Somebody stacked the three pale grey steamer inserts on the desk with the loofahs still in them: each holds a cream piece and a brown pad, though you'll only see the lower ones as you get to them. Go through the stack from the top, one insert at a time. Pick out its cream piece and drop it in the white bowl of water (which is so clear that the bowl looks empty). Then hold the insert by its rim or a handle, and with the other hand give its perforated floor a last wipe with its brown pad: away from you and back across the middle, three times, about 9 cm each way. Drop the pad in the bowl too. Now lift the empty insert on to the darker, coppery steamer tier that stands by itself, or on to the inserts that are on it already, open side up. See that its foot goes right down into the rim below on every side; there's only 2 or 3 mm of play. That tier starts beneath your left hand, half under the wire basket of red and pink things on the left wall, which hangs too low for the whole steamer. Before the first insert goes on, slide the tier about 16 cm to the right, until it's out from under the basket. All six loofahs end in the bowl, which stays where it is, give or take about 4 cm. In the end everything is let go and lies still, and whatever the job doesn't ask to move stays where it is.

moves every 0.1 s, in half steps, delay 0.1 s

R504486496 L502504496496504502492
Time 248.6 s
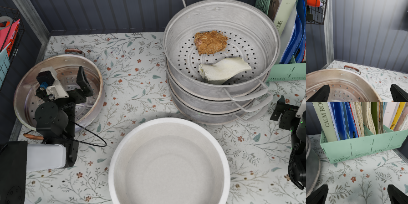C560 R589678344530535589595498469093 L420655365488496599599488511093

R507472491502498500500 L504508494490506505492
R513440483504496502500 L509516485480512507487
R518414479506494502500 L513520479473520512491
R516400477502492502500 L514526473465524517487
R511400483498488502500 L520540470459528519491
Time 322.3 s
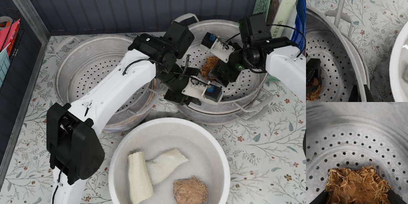C560 R530677374450578539554493584072 L516666340554584490450522416010

R487544431475500494490
R487544437475500494490
R488542441475500494490
R488542441475500494490
R488542441477500494490
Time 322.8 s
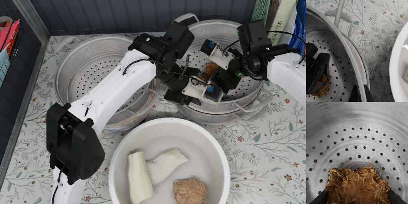C560 R529677370452579538554493584072 L516666340554584490450522416010

R490540443478500496490
R490542447476500496490
R488542451476500496490
R489540455478498496490
R489540455478498496490
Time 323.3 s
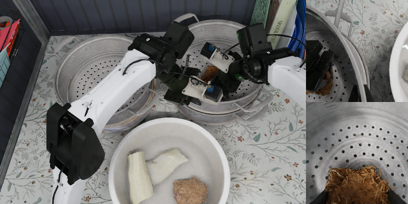C560 R529677367452579538554493584072 L516666340554584490450522416010

R489540457478498496490
R489540457478498496490
R500500500500500500490
hold
hold
R498502496
R498502496
R500502496
R500502496
R500502496
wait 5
R500486498
R500468498
R502434498500500504490
R502400502503498508490
R518358495507498516490
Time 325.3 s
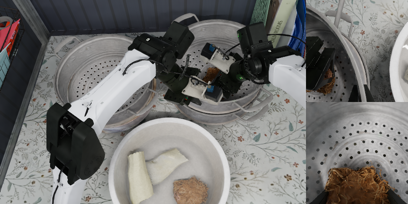C560 R530676364453582533554498584072 L516666340554584491450523416010

R527320492514496523490
R553314462516496527490
R568326437516494527490
R561370397511492519490
R545408372507490512490
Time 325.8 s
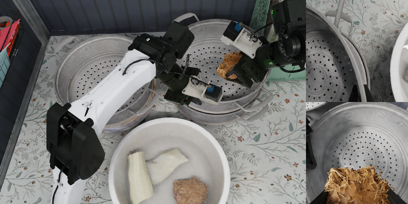C560 R542647355446575537556499583072 L516666340554584491450523416010

R513448355502488502490
R489464354502490494490
R464484360503494486490
R446498370505498480490
R430518399505510480490 L504500506
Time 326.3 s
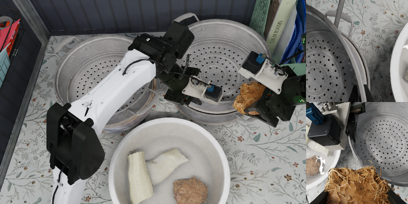C560 R540644321448580530550499587072 L516666340554584491450523416010

R425532427505522484490 L509500511
R412548470507534491490 L513500517
R402552503512542497490 L515500519
R389550524519550507490 L513500517
R380548533523552514490 L511500515
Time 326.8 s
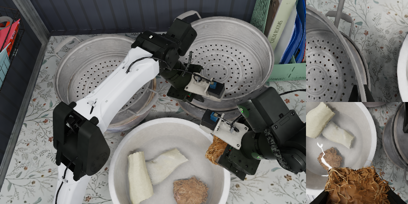C560 R524657303461588527552496585072 L519666342555583491450523416010

R386540530524552520490 L509500513
R394526526524548524490 L507500510
R416502528524542526490 L502498504496498504492
R430488527522534526490 L498498498494498506491
R452476534520526525521 L498500496496498504492
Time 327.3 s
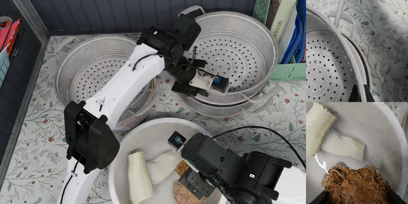C560 R507671298468586540568492573072 L522666346555583492450525417010

R462474533516518521521 L498502496496498504492
R470474532513512517519 L498504494
R472476528511508515500 L498502494
R474478524509506513500 L496502494
R474478524509506513500 L498502494
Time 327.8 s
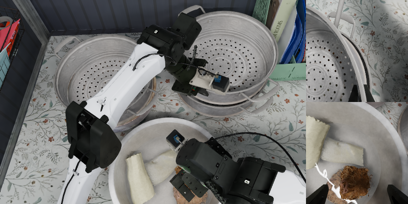C560 R506670299467584544573492568092 L522666346555583491450525417009

R475480520509504511500 L498504494
R479482518507502510500 L489492493500498502492
R485482511505502508500 L481478491502498502492
R488486507 L481464489506498500492
R494488504 L481446487508498497492
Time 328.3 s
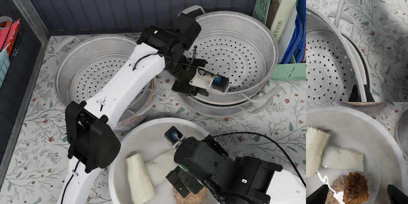C560 R503669302465581548575493566092 L522666346556583492450525417009

R496494502 L479438487510498497492
L481430487512498495492
L481430487512498495492
L481430489510498497492
L483432491510498497492
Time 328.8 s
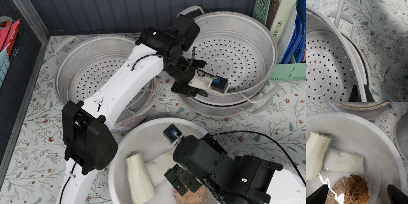C560 R503668302464580548575494566092 L521666346556583492451525417009

L485434493512498497492
L488434497512500495492
L488434497512500495492
L488434495512500495492
L490440497512500495492
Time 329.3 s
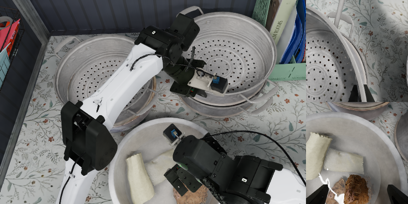C560 R503668302464580548575494566092 L520664345555583492451524416009

L494454500512500495492
L500474506508500495492
L503500508
L505516510
L503522508
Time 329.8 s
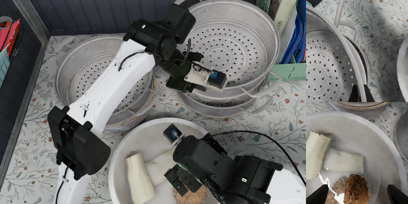C560 R503668302464580548575494566092 L519655344558582496452530418009

L502520506
L504520506
L504520506
L504520506
L504520506
L502516504
L502510502
hold
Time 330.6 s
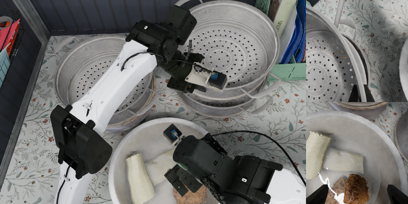C560 R503668302464580548575493566092 L519657345557582496451529418009

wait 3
L502486496502496500492
L503474492502490500492
L507448483504478500492
L510422473506470500492
L503392464510458499492
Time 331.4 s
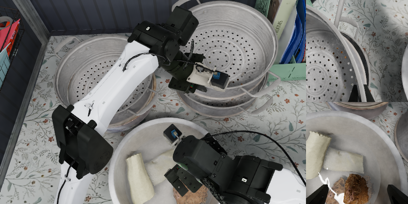C560 R503668302464580548575493566092 L520658344555584499456528415009

L497364462514448497492
L482356471518438495492
L469366484518430497492
L452392499514422499492
L441418512510418501492
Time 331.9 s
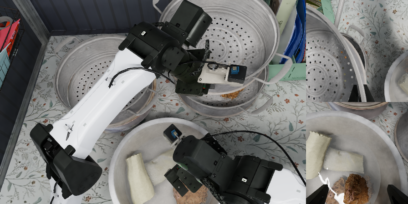C560 R503668302464580548575494566092 L522639337554583517478533408009

L429438521506416502492
L418446524506416502492
L408450527504414500492
L400454527504414498492
L396462534504414496492
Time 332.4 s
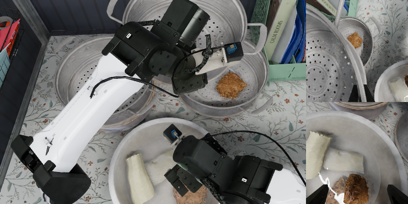C560 R503668302464580548575494566092 L513630340543582538522531408009

L390472538502414496492
L391480548504412498492
L389486552504412500492
L391492552504412502492
L391498548502412504492
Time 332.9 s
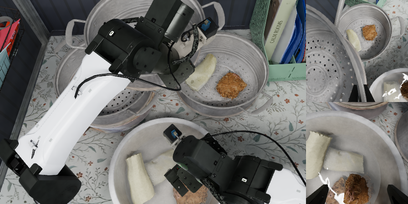C560 R503668302464580548575494566092 L502629347530582549560523424009

L393506544501414508492
L393514544499416512492
L403524541497424516492
L408536535495432518492
L417538522494446523492
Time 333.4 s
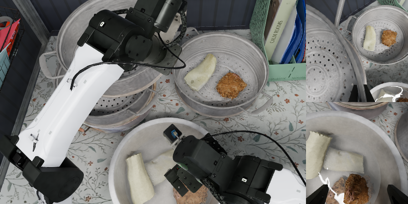C560 R503668302464580548575494566092 L493629355516582555586515452009

L423532512496456524492
L432520505500466524492
L436512501502472526492
L440512498502478528492
L440512498500480528492
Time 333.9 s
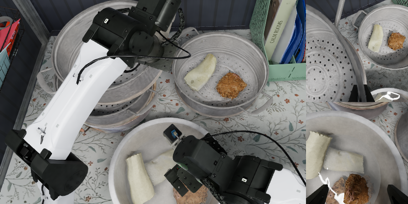C560 R503668302464580548575494566092 L491632356512584554592512462009

L440512498500480530492
L440512498500482530492
L444512500502482528492
L452508501502486526492
L460506503504488522492
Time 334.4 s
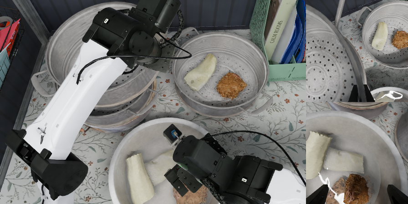C560 R503668302464580548575494566092 L488633356506584553592515465009

L468504504503492518492
L476502506503494512492
L484502507503496508492
L490502505502498506492
L496502502
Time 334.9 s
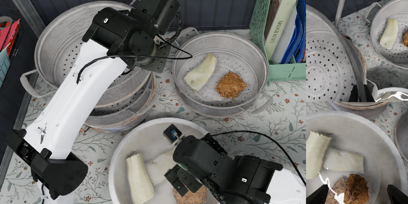C560 R503668302464580548575494566092 L483633356498584555592523469009

hold
L502504500
L504504498
L504504498
L504502500
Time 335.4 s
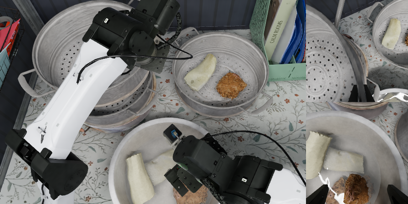C560 R503668302464580548575494566092 L483634356496584554592524470009

hold
L502496502
L502496502
R507498518498506498500 L498506504
R515496535494514498500 L495514508
R529492572486528499500 L489526511
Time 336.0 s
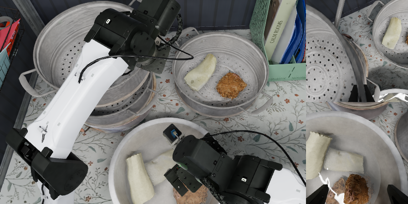C560 R503667303465580548575494566092 L483636357496584554592524469009

R545494601480540497500 L481520515504498498492
R557498620474548498500 L481508515508498495492
R561506620470552500500 L483494513511500491492
R560514614468552500500 L490480507513500489492
R560518610468554502500 L496474502513502489492
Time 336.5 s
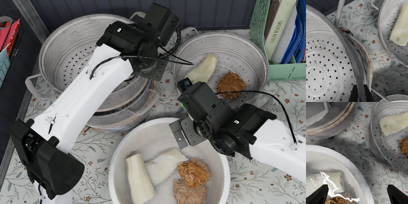C560 R512664332480586547593501538092 L479649360491586550591527469009

R554522608472554502500 L502476502513502489492
R550524609476556504500 L502482500511502491492
R544528611484556505500 L502486502509502491492
R540532613490558505500 L504492502507502491492
R534538612498560504500 L504488500505502492492
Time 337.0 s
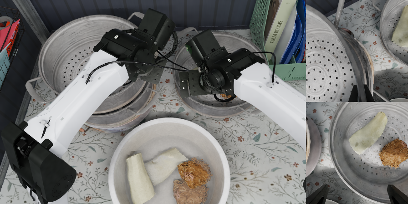C560 R520667359491589544600508503092 L479650360492584553591528470009

R530540614504564502500 L506484498503502492492
R525546596506560498500 L506482496503502490492
R520548581508556495500 L506482496503502490492
R520542549506544494500 L506482496503502490492
R520534527503534492500 L506482498503500490492
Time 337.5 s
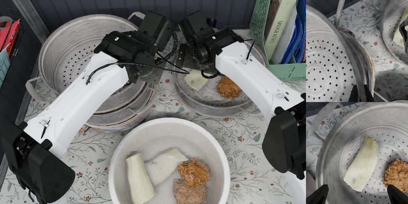C560 R521674381504586551595512472092 L479650360492584554591529469009

R519522509499522492500 L508482497503500490492
R518512503500516494500 L506484496501500492492
R516512497498510494500 L506486496501500492492
R516516493498508494500 L504488496
R514514493497506492500 L502494498
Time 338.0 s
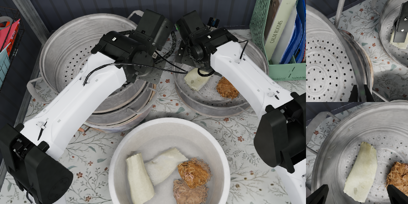C560 R522675383508585551593513464092 L480648360496583555592525469009

R514514495497506492500
R512514493496504494500
R510514495496502496500
R506514496
R502514496
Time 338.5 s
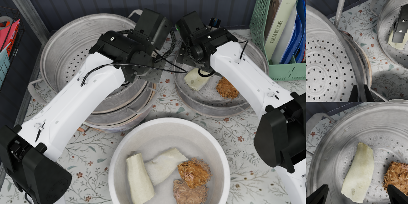C560 R523675382511585551592511462092 L480648360497583555592524470009

R500512496
R500508498
hold
hold
hold
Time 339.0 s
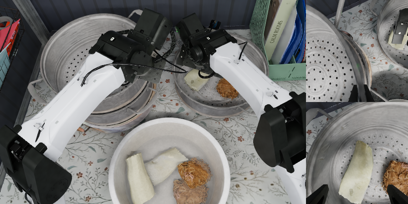C560 R524677382512586550592509462092 L480648360497583555592524470009

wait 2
R498498502
R498496502
R498496502
R498496502
R498496502
R498496502
R498496502
R498498502
R496498502 L502502500
R498496502 L504504500
R498496502 L506506500
R498496502 L508506499
R496496502 L508506499
R498496502 L508506499
L506506500
L506506500
L506506500
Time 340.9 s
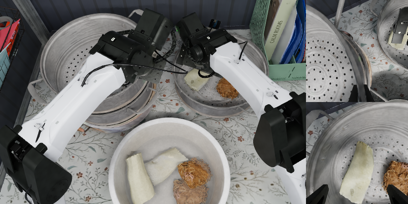C560 R523676382511586550592510462092 L480648360496583555592525470009

L506506500
L506506502
L504506502
L504506502
L504504500
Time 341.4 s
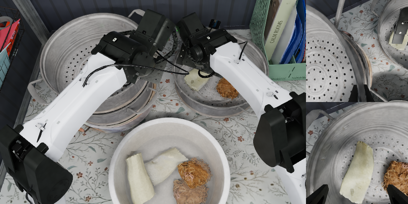C560 R523676382511586550592510462092 L480648360495583556592525471009

L504502500
L504502498
L504502498
L502502498
L502502498
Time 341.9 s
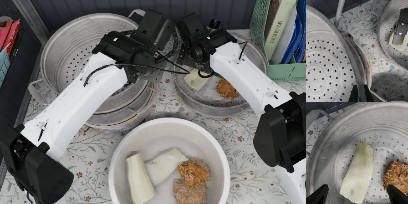C560 R523676382511586550592510462092 L480648360495583556592525471009

L502502498
L502502498
L502502498
hold
hold
hold
L502502498
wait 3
R503516508500504500500 L502502498498502500530
R507528518500510500500 L502502498498502500530
R512552527500516498500 L502504498498500500521
R518564533500520498500 L502510496
R524556526500520496500 L501500492
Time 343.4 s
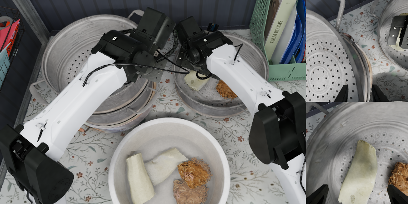C560 R523683384513587548591509460092 L480647360495582557592526470038

R524542520502516496500 L501488490
R517528517504512498500 L503472486
R513520517508508499500 L505464484
R509520519508506499500 L503470482494498500500
R511526517506506500500 L499478482492498503500
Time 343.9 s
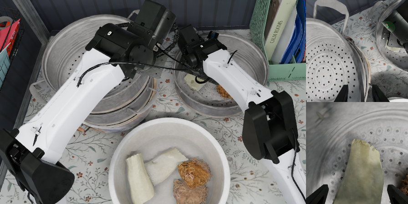C560 R524694386516588546589507455092 L482637359498581559592525470038

R511514515506506500500 L495492482490496505500
R511508511506506498500 L495500486490496505500
R513502507504506498500 L497512488490496505500
R512502505504506498500 L497520492490496503500
R512502503502506498500 L498524496492496503500
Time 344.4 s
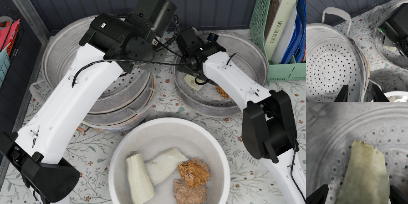C560 R524696388516587547589508455092 L482633357497581558592525469038

R512502503502506498500 L498522498494496502500
R510500503 L500520500494496500500
R508500503 L500520500494496500500
R506500502 L500518500494496500500
L500514500
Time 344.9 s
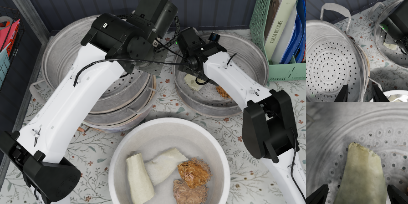C560 R526696388518586547588508453092 L482635357495583556592526470038

L500506500
hold
hold
hold
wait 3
R498500500500498500460
